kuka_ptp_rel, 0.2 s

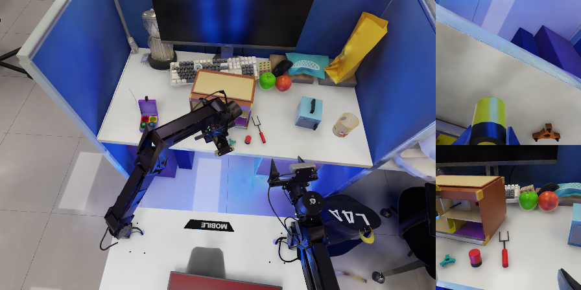R joints 10 1 0 0 -5 4, 242 -253 164, 97 23 -5, 23 -97 -6, 88. L joints -44 136 121 -70 -14 109, 387 10 58, 24 11 -96, -47 88 -2, 27. Camera -118 -21 908, 48 1 -88, 6 -100 2

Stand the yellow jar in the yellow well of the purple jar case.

L: PTP_REL {A1 5.97, A2 -4.46, A3 -3.13, A4 -0.73, A5 0.36, A6 1.40}
L: GRIP(15.4)
